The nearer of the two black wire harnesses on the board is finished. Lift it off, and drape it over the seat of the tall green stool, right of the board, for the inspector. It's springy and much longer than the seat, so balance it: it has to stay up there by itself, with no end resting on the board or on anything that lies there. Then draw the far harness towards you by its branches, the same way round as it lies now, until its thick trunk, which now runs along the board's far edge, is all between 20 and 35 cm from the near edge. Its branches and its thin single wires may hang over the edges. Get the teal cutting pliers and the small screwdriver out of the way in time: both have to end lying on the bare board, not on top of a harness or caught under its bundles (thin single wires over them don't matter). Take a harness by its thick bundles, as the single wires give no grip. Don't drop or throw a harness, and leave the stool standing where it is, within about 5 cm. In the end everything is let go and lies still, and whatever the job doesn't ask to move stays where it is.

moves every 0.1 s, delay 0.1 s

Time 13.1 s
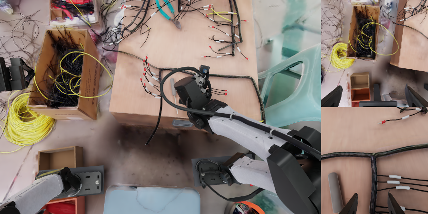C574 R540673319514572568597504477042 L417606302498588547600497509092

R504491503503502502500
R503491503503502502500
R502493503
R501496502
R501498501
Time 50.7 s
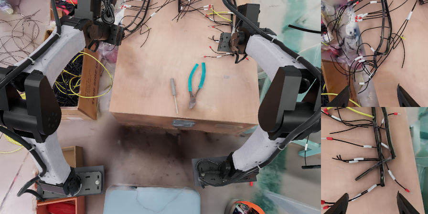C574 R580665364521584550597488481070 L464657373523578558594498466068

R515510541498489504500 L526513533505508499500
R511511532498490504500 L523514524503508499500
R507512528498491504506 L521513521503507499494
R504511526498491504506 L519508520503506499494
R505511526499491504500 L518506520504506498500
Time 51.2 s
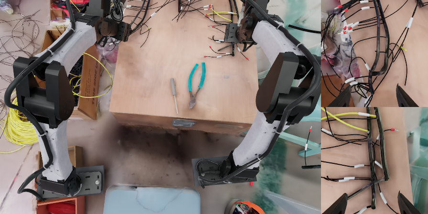C574 R587666376518585549598487486075 L471663383527576559592499460063

R505512521499492504500 L517506516503506499500
R504512518499493504500 L514507512502505499500
R501512516499493504500 L513505511502504499500
R500512515499493504500 L513505509501504499500
R500512514499494504500 L512505508501504499500
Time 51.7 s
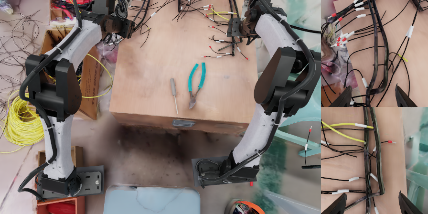C574 R590666381518585549598486489075 L474665388529574560590499457063

R500513514499494505500 L512506507501504499500
R500513513499494505500 L511507507500504499500
R499513511499494505500 L510506505500504500500
R497512509499495505500 L509504503500504500500
R496512507499495505500 L508503501500503500500
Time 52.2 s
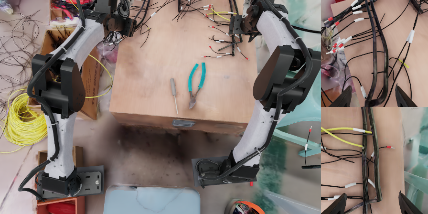C574 R592666384517586549599486491075 L475667390530574560590500456063

R496512507499495505500 L507502501
R495513506499495505500 L507502501
R496513506499496505500 L507503501
R496512504499496504500 L506503500
R496506503500497503500 L504503500
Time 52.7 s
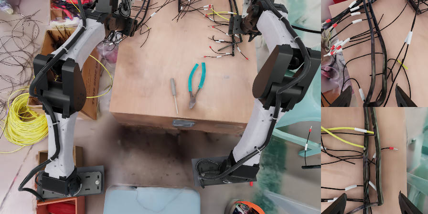C574 R592669385513587548599488493075 L477667390531574560589500454063

R497500503
R499497503
R500498502
hold
hold
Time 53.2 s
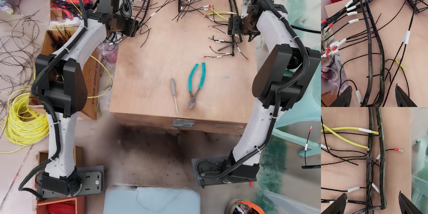C574 R591669385511587549599490496075 L478667390532574559588499453063

hold
R503510502 L503508503
R504517504 L506514505
R504522504 L507519506
R503517501 L506515504
R502514501 L505509505
R502511502 L505503507503499499500
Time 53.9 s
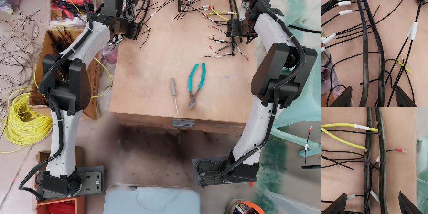C574 R592675387511587549599490495075 L479675391532576557588499452063

R502511502 L505502508503498499500
R502512501 L504505506
R502511501 L504507505
R502510502 L503507505
R501510502 L503506506
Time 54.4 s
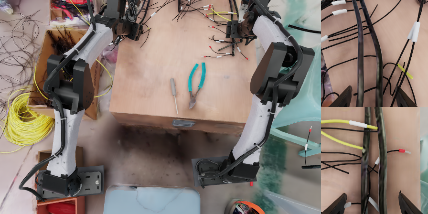C574 R593679388511586549599490495075 L481677392533575558587499452063

R501508501500501500460 L501502506502497499460
R500504501500500500460 L500500505502497500460
R500501500500501500460 L499498504501497500460
R500502500500501500464 L499498504501497500476
R501501500500501499475 L496498504501497500489
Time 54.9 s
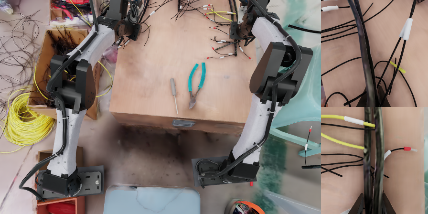C574 R593680388511587549599490495012 L483678393534574558587499451009

R501502500500501499489 L495498504501497500492
R501502500500501499490 L496498503501497500493
R500501500500500500490 L497499502501498500493
L498499502
hold
